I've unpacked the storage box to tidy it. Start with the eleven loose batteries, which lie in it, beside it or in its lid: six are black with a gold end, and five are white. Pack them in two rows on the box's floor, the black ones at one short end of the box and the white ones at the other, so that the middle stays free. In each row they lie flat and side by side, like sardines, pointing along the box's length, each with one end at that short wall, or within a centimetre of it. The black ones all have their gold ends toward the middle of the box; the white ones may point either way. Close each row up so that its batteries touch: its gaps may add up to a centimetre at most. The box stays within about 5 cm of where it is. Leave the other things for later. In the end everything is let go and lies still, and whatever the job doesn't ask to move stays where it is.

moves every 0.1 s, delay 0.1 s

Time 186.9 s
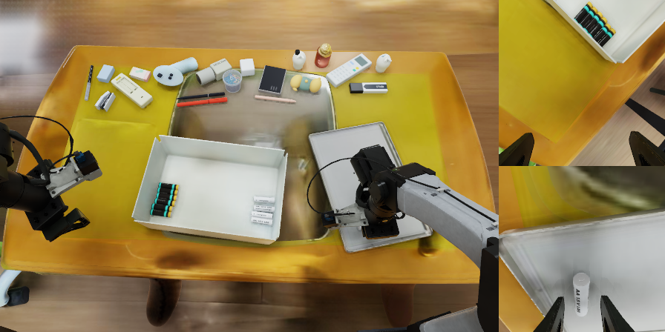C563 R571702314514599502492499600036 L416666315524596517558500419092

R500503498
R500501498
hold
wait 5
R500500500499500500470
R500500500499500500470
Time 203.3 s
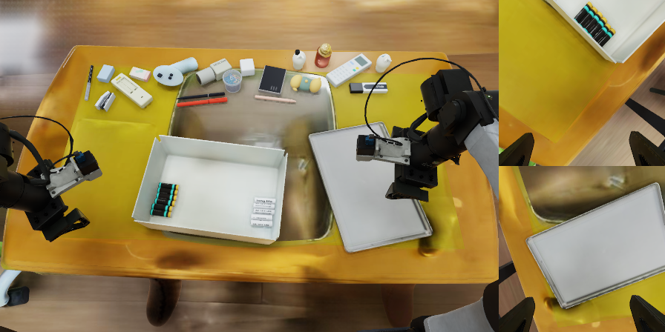C563 R573664329478597506517498599091 L416666315524596517558500419092

R525500485502492505500
R519500486502493505500
R511500488502494504500
R508502489501495503500
R507504489500496502500
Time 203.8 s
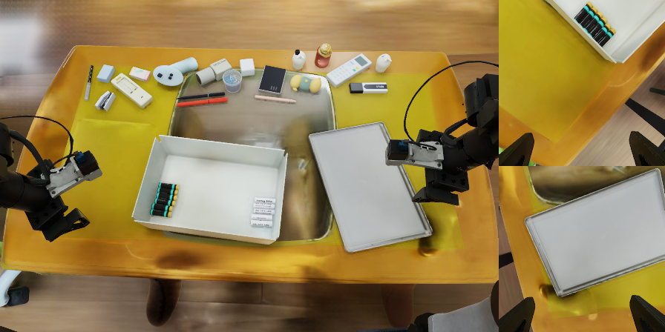C563 R583664327474596506512497599091 L416666315524596517558500419092

R508505488498497502500
R508507488498498502500
R507508490498498502500
R507509490497498502500
R507509490497498502500
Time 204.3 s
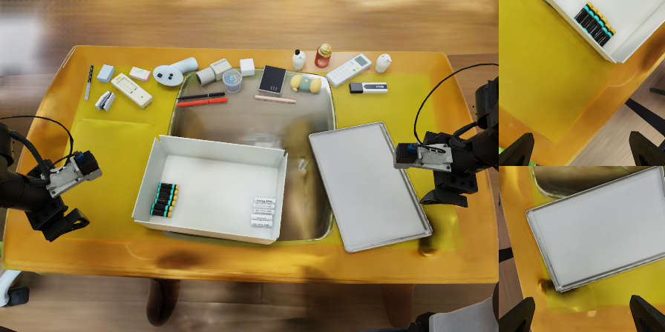C563 R587664326473596506510497599091 L416666315524596517558500419092

R506509491496498502500
R503508492497499502500
R501507493498499502500
R501505493
R501505493
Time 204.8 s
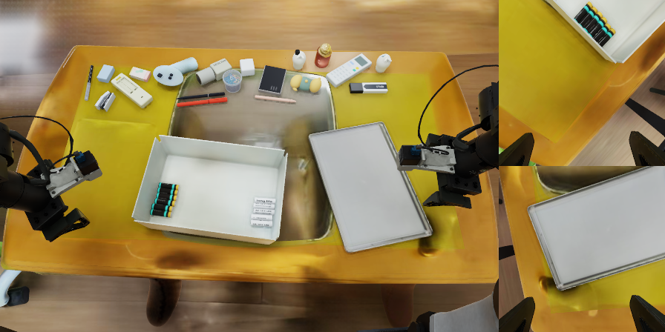C563 R588665325473596504509498600091 L416666315524596517558500419092

R500505493
R499504494
R499502496
hold
hold
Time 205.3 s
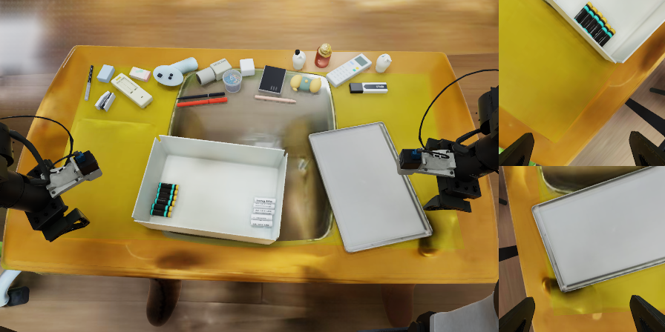C563 R588667324471596501508501600091 L416666315524596517558500419092

R500497500
R500497500
R500497500
R500498500
hold
hold
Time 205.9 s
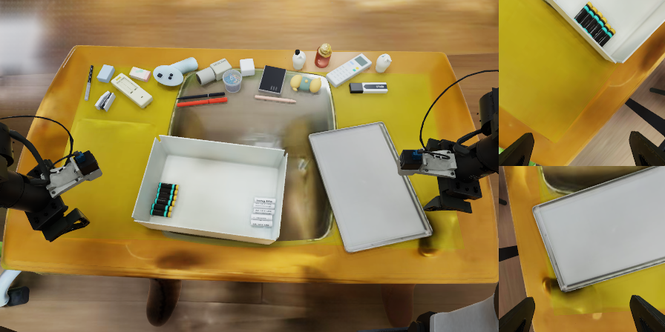C563 R588667323471596502508500600091 L416666315524596517558500419092

hold
hold
hold
hold
hold
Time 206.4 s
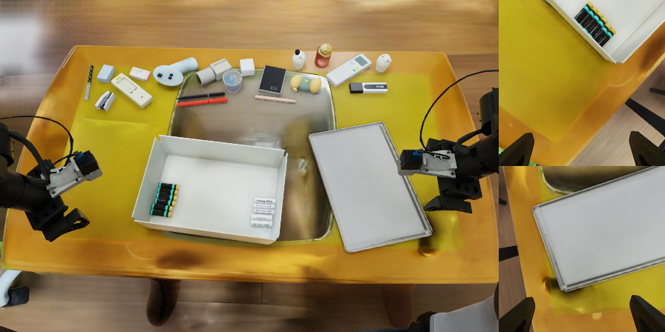C563 R588667323471596502508500600091 L416666315524596517558500419092

hold
hold
hold
hold
hold
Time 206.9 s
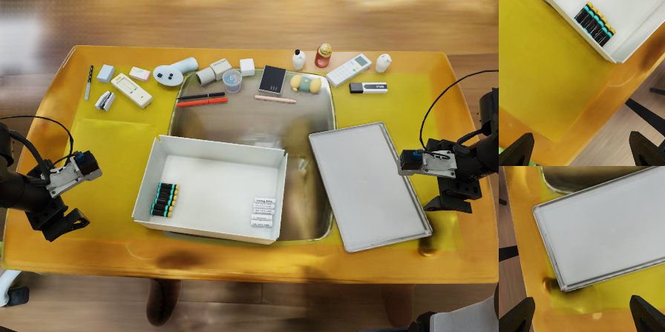C563 R588667323471596502508500600091 L416666315524596517558500419092

hold
hold
hold
hold
hold
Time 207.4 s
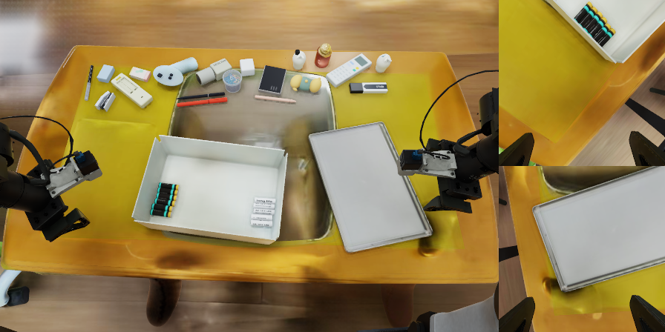C563 R588667323471596502508500600091 L416666315524596517558500419092

done
